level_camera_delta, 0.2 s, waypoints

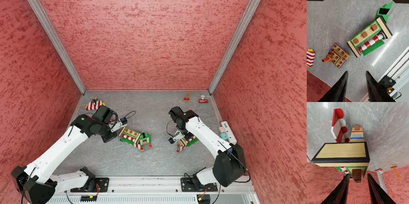R 220 755 375, 37 91 21, -50 0 86, 41. L -215 701 343, 17 94 30, 51 18 -84, 41. Camera 893, 1 77 63, 100 -1 0

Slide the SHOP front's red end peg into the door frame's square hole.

R502509499500500501499 L501500501499500500499
